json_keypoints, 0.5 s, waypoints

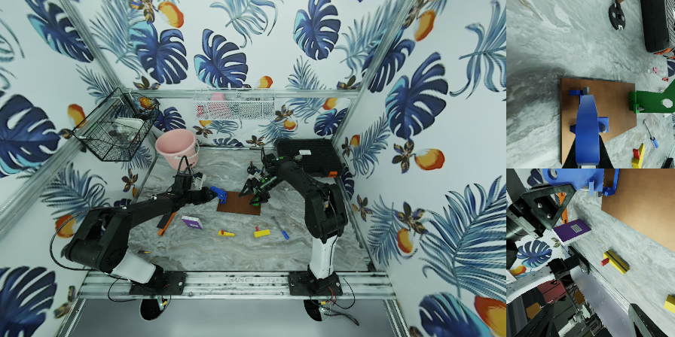R 301 -36 156, -31 77 -56, -5 -60 -80, 72. L 360 129 79, 44 -62 -65, -7 -75 66, 13. Camera -56 -61 808, 63 0 -78, 0 -100 0
{"right": {"points": [338.3, -128.7, 222.5, 303.7, -8.7, 192.2, 298.7, -63.6, 119.0]}, "left": {"points": [307.8, 203.6, 157.6, 358.8, 117.0, 90.1, 361.2, 141.3, 68.6]}}

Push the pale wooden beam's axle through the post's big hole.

{"right": {"points": [338.2, -128.8, 222.5, 303.7, -8.5, 192.6, 298.7, -64.0, 118.6]}, "left": {"points": [306.2, 203.3, 151.6, 357.6, 121.4, 79.8, 359.1, 136.3, 66.6]}}
